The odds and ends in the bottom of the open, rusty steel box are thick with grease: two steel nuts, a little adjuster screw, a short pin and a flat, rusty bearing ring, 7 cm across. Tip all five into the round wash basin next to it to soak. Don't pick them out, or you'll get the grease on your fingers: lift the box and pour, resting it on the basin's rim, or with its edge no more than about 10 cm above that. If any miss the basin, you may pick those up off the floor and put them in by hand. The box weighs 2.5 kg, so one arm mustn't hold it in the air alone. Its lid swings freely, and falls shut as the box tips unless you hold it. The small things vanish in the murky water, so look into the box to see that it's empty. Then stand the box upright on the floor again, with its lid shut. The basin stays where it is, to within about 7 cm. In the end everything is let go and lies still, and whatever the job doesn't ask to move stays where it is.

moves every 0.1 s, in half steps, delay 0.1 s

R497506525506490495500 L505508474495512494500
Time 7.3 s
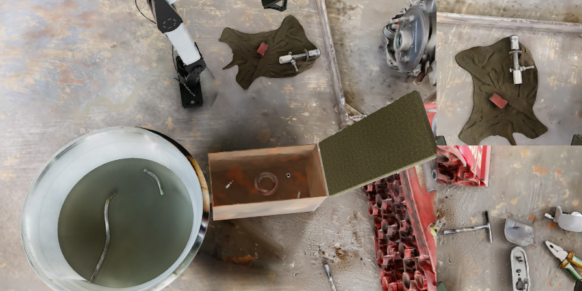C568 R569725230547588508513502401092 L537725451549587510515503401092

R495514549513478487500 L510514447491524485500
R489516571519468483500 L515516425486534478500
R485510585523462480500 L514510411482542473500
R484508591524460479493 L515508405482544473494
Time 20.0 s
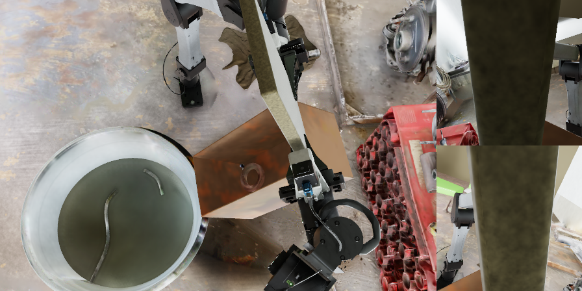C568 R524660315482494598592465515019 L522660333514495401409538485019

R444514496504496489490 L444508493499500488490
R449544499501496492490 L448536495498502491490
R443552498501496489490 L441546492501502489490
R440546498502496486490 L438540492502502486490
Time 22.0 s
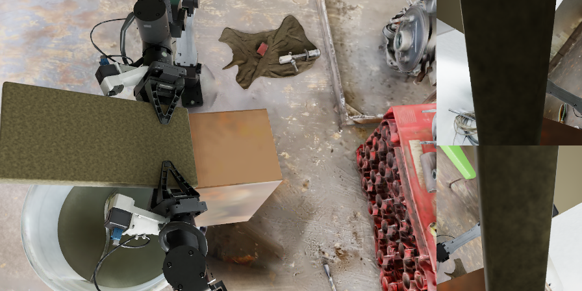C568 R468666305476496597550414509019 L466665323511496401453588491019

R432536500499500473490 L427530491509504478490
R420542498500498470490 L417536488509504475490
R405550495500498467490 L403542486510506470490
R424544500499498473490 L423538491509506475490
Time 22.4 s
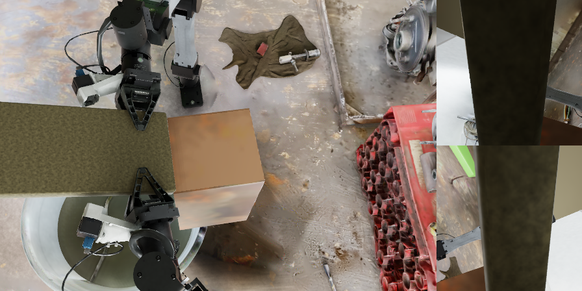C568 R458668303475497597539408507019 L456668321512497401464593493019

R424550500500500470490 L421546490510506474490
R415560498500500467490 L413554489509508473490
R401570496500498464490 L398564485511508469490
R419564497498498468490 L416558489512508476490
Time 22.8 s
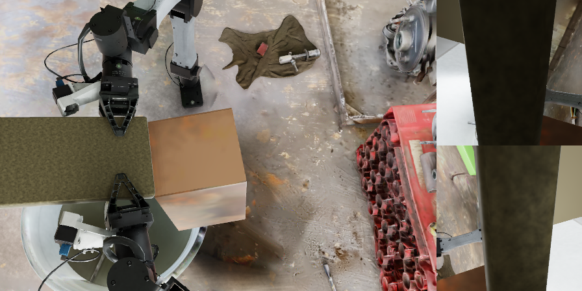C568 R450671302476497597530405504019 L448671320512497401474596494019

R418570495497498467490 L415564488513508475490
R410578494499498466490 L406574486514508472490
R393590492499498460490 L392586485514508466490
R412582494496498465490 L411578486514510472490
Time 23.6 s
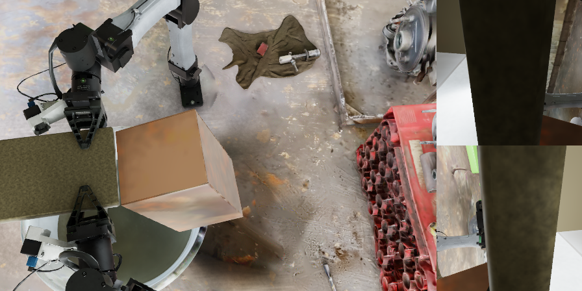C568 R432681299476497597506400498019 L429681317512497401498600496018

R414612490494498459490 L412606484518510468490
R411620490495498458490 L409616484519510465490
R418614492495496461490 L415610485520510470490
R416624489495496458490 L414618483520508467490
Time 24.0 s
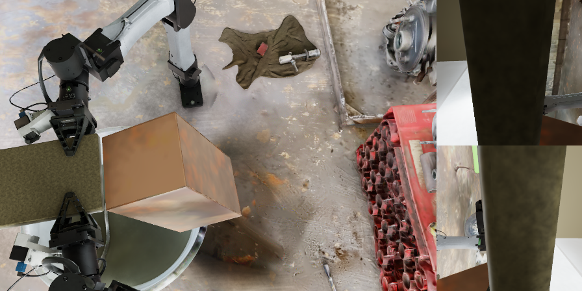C568 R425687298476497597496400496020 L422687316512497401509600498019

R432610494493498465490 L429604487519508473490
R421628493494498459490 L419624487520508467490
R417640491496498455490 L415636485520508464490
R428630492494498459490 L426626486520508467490
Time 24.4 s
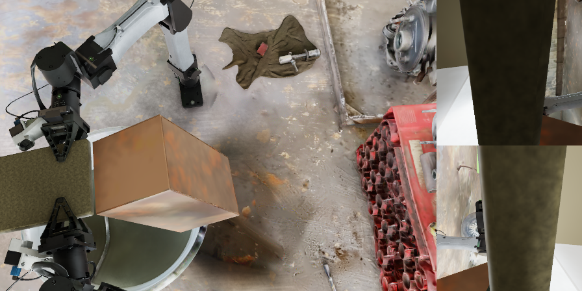C568 R420691297475498597489401495020 L417691315512497401516599499019

R433632491494498459490 L429628487520508467490
R445620494493498465490 L440616488519508473490
R442628494493498462490 L437624488521508471490
R444628493493498462490 L440626488521506471490
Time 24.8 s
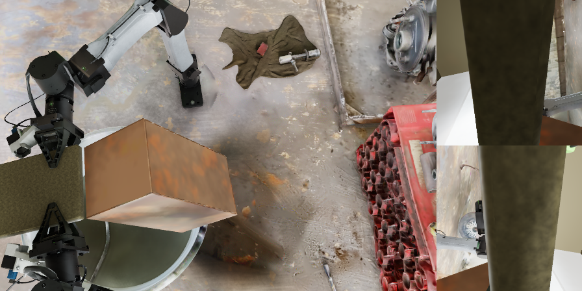C568 R414698297475498597480402493020 L411698314511498401525597501018

R447630493493498462490 L443626488521506471490
R450628493493498465490 L446624489519506473490
R455622494492500466490 L450620491520506474490
R459618496493500468490 L455616491520506477490
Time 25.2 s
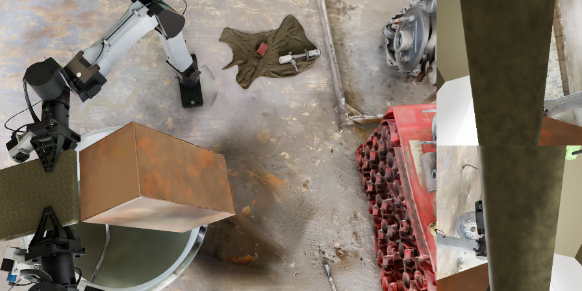C568 R411702296475499597474404492020 L408702314511498401531595502018

R461616495492498471490 L457612490519506478490
R461618495491498469490 L457614490519506478490
R464618495491498469490 L457614490519506478490
R466614496492500471490 L461610492520506480490
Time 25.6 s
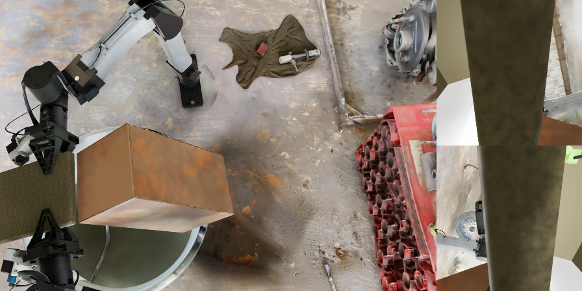C568 R410705296475499597470405492020 L406705313511498401534594502018

R466610496494500472490 L461608492520506480490
R469608496492500473490 L464604492519506483490
R472604496490500475490 L467600493519506483490
R473600498490500475490 L468598494518506484490
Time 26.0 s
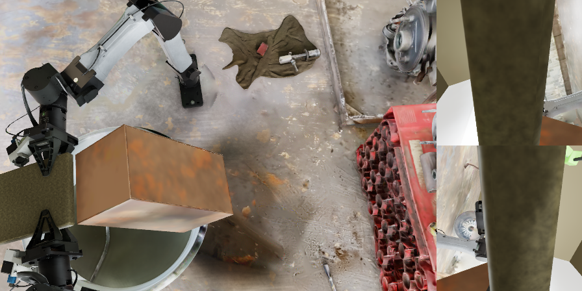C568 R409706296475499597469405491020 L406706313511499401535593503019

R475600497492500476490 L468598494518506484490
R475600497492498476490 L468600494518506484490
R475598497492498476490 L471594492519506485490
R476596496490500477490 L472592494517506487490
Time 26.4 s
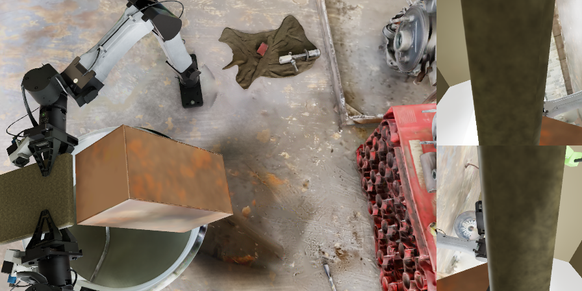C568 R408707296475499597468406491020 L405706313511499401537593503018

R476596496490500477490 L472592494517506487490
R476596496491500479490 L472592494517506487490
R494560499488498491490 L490556497514506499490
R514524502487498503490 L510520500513506510490
R536490508485498517490 L531484504510506525490
R560450512484500532490 L556444510503504540490
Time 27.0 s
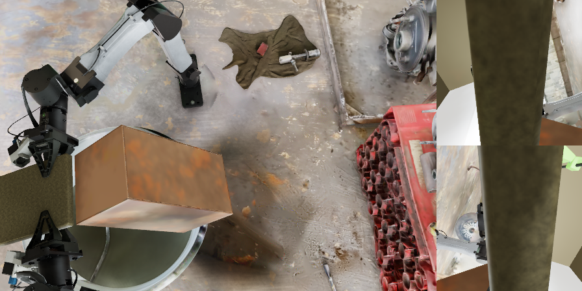C568 R409707296472503596467406493019 L405706313507502400537593505019

R581426513486504544490 L577420514499500551490
R589422514485506549490 L583416516497500555490
R592436518485506549490 L588428513497500555490
R590444519485506547490 L588436513499500554490
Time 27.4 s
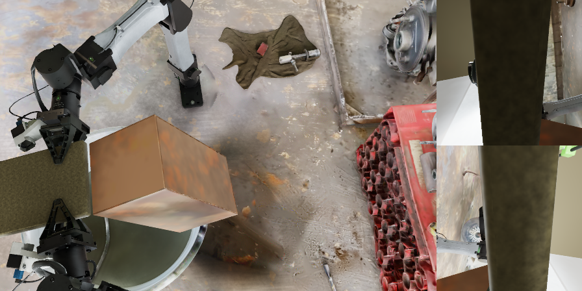C568 R423689298470500596490401497019 L420689316507500400515599501019

R594450521485506547490 L592442515499502554490
R597454521483506546490 L596444517499502554490
R587468521485506542490 L588458516498502550490
R576478520485506539490 L578470513500504546490
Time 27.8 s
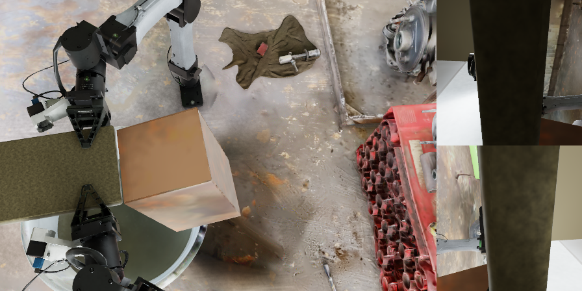C568 R438677300471498596510401501019 L435677318508498400494600497019

R566486520486504534490 L568478513500504543490
R563490520484502532490 L567482514501506540490
R564492521486500534490 L567482514501506540490
R564490521486500534490 L567482514501506540490
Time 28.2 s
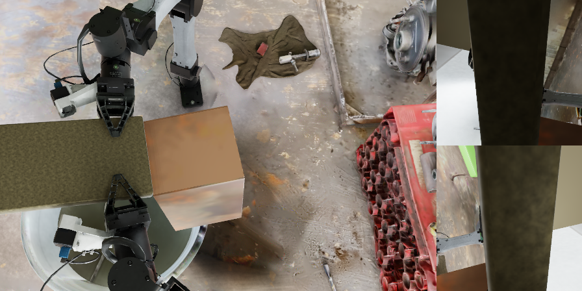C568 R454670303474496596529404504019 L451669321510496401475597494019

R566492520486500534490 L568484516501506540490
R563492520486498534490 L570484519501508540490
R563492520487496533490 L569484520499508538490
R564494521487496533490 L569486520499508538490
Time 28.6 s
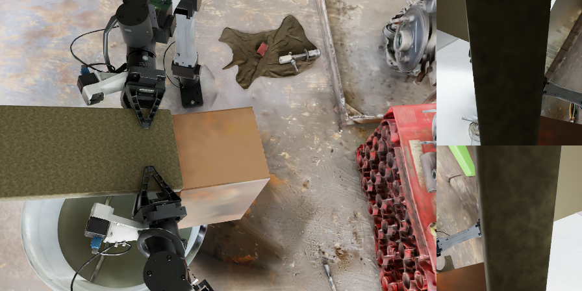C568 R466666304475496597542409507019 L463665322511495401462592491018

R564492521487494535490 L570484522498508540490
R564492521487494535490 L566484523498510540490
R566488520488494540490 L564480524497510542490
R566482520489492541490 L565474526494510545490
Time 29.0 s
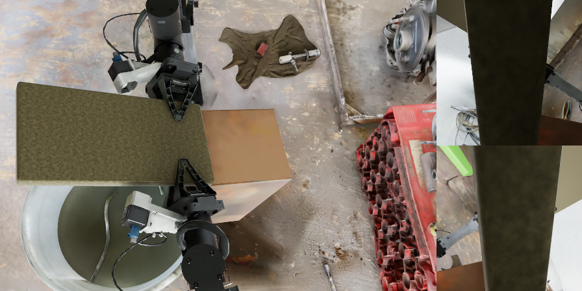C568 R480663306477496597555417510019 L477663325513496401448585490018

R555480518491492540490 L554472524495510542490
R552474518492490542490 L553466522491512545490
R556466517493488546490 L554458521489512544490
R543468517497488538490 L540458519488512537490
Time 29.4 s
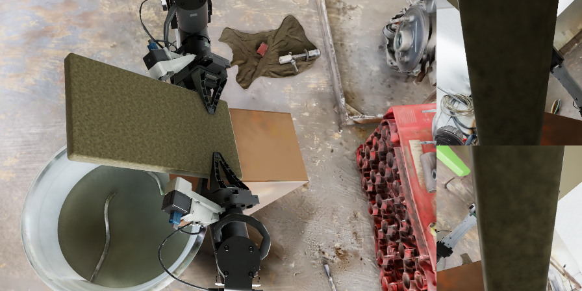C568 R495661309481498598573432512019 L492661327515498401430570487019

R546474520497486532490 L540462522487510533490
R556478523498486530490 L550468525488508527490
R565478526499484528490 L558468529488508527490
R568482529500480526490 L559472530487502523490
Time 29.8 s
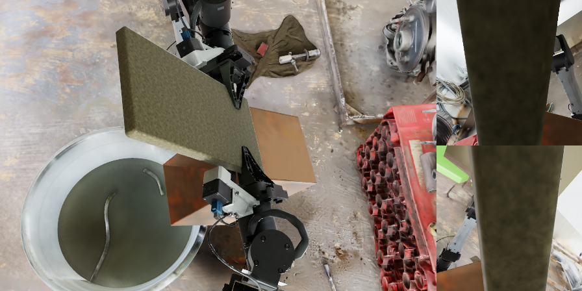C568 R506660311480497598583446515019 L503660330517498402419556485019

R570484529501476522490 L556474530488496517490
R570486529502472519490 L555478528488494514490
R569492527501472514490 L555482528487492510490
R571496526500472513490 L555488526488490507490
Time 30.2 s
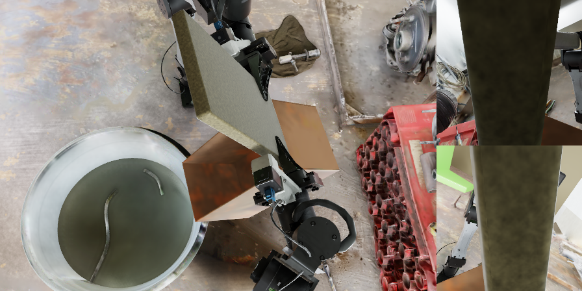C568 R518660315473495596586455522019 L514660334524498403415548478018

R571502523499474511490 L554494524489490506490
R571514526497474510490 L551506524491490505490
R572528528495474509490 L551516524491488505490
R566532527495476509490 L546522523492488503490
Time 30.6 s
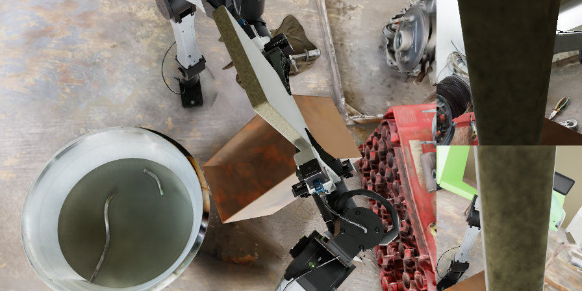C568 R532662319460492591584458533019 L526663337535495406417545467018

R550528522495484509490 L527516522494494505490
R540530519493488510490 L517516519496496505490
R535532519493490508490 L513518517496498505490
R535534519493490510490 L513520517495498506490
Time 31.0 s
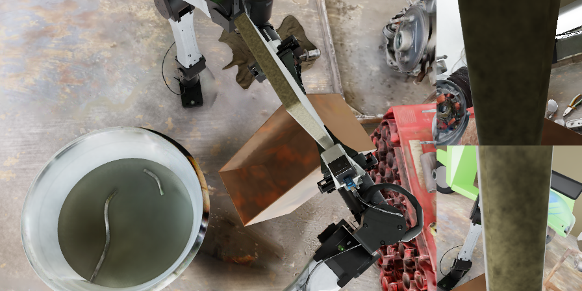C568 R539665322453492588581457540019 L532666339542494409420545460019

R533536517493492510490 L512522516495498506490
R531534517491494512490 L509520515496500508490
R528530516491496512490 L507516515496502508490
R527528515493496510490 L505514516498502507490
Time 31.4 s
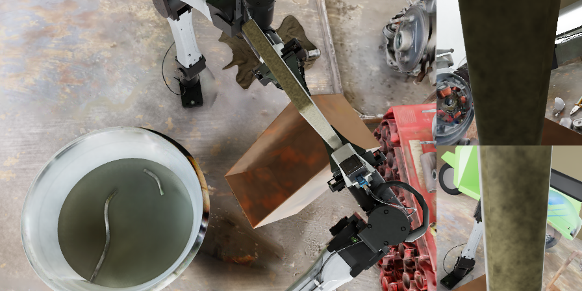C568 R542667323449492585579457543019 L534669340545493411422546457018

R527530515493496510490 L504514515498502507490
R527530515491498512490 L504514515496502508490
R524528514491498512490 L502512516496502508490
R521526514493500510490 L499510516496504508490
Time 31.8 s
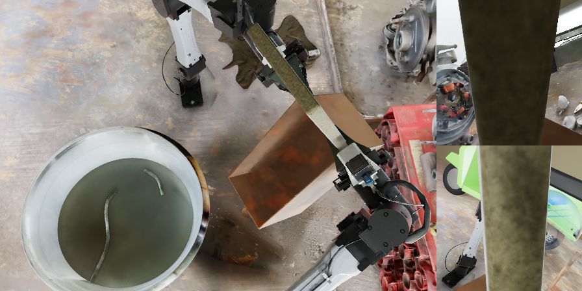C568 R544669323446492584578457546019 L536670340547493412423546455018

R518522514493500510490 L498506514496504508490
R517520512493502510490 L495504514496506508490
R517520512493502510490 L495504514498506507490
R517520512495502509490 L495502514498506507490
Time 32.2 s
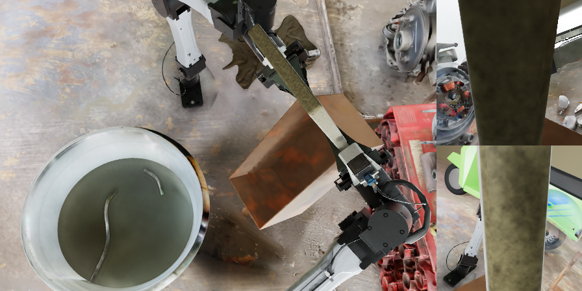C568 R544670323446493584578457546019 L536671340547493412423545455019

R517518512495502509490 L495502514498506507490
R516518511495502509490 L494500512498504507490
R513516510496502508490 L494500512496504505490
R513516510496502508490 L494500512496504505490
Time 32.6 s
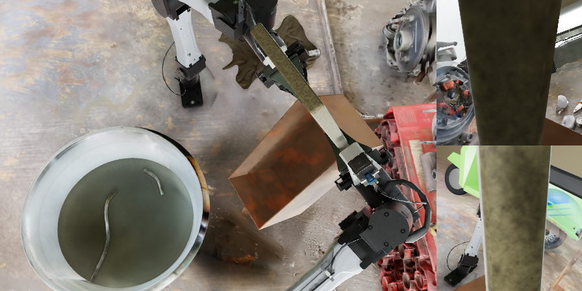C568 R545670324446493584578458547019 L537671341547493412423545455019

R535532513491508517490 L518516517493510513490
R555548516487514525490 L541530521489516521490
R554546514488512524490 L540530519490516520490
R557550514488514527490 L549534518488516524490
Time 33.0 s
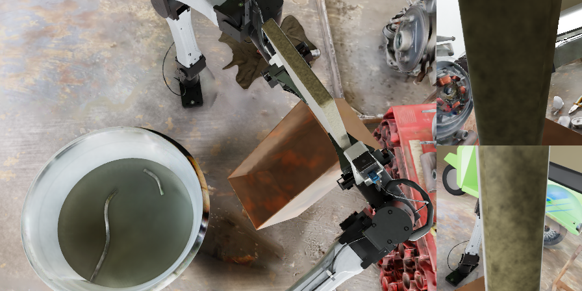C568 R548674325449492586582464545019 L541675342544493410418538457019

R563556510485516529490 L558538516488518527490
R556550507486516528490 L551534514487518525490
R557554509486518531490 L554538514488518530490
R559560510486518534490 L558544516487520533490
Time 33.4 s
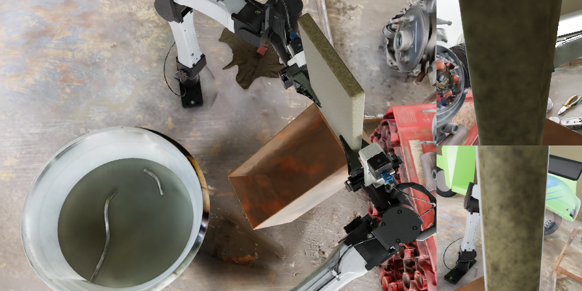C568 R555679326455492589587473542019 L548681343539493408413530461019

R553554510487518533490 L552538515486518531490
R553562510485518537490 L555546513487520535490
R553568510485522542490 L557550514486520541490
R547562509485520539490 L548542513488518540490
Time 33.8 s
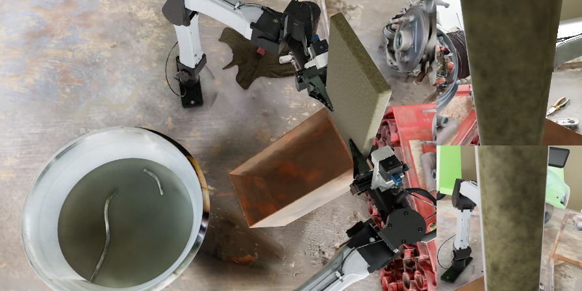C568 R561686327463491593592483535019 L556688344532492405407520468019

R545566506486522544490 L550548512487522545490
R542570505485526549490 L550550509487526548490
R534560504487522545490 L542540508489520544490
R530562502488522547490 L535542506491522547490
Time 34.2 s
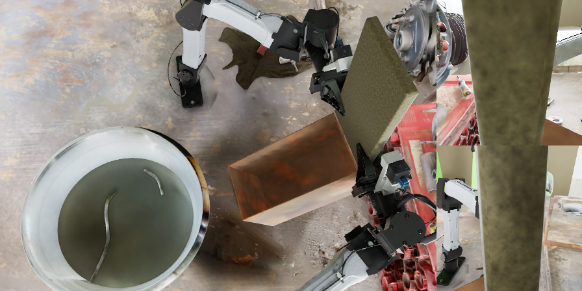C568 R568695328475491596597496525019 L565697346522492403403507477019

R527564502489524551490 L536542505491522550490
R528580501490522559490 L541560504490522559490
R528592504489518564490 L538570503490518566490
R517570502490510556490 L522546503493512556490
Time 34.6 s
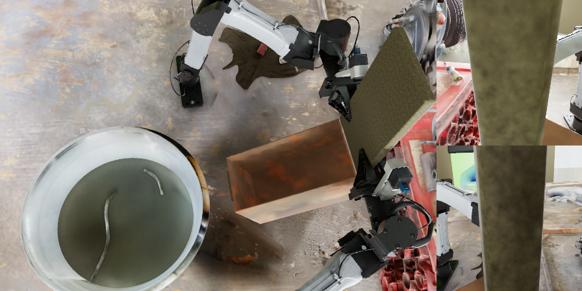C568 R572704328487491599599509514019 L570706346513491401401494487019

R510572503490504559490 L515550503494506560490
R510580503492502562490 L512558503494502565490
R510600503490500566490 L515578503494502568490
R512610503489498567490 L518588504494502570490
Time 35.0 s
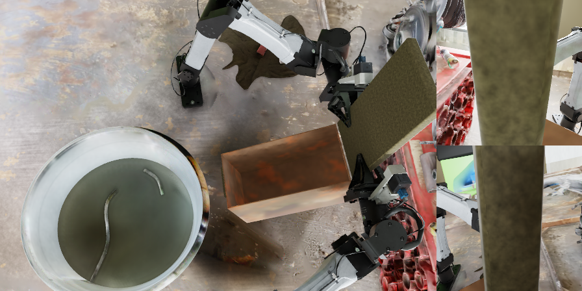C568 R573712328492490599597521510019 L571714346511491401402483491019

R515612503488498563490 L519590505494500565490
R514612502490498559490 L519590505496500561490
R512608503489498554490 L519586505497500555490
R511606501489498551490 L519586505496500554490
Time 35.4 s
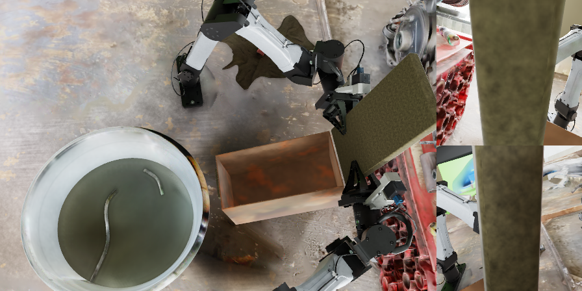C568 R573723328493490599595530510019 L572725346512490401404473491019

R511604501488498550490 L516582505498500552490
R510604500489498549490 L516582505499500551490
R510602500490498546490 L516580505498500547490
R507606500489498541490 L515586503499500544490
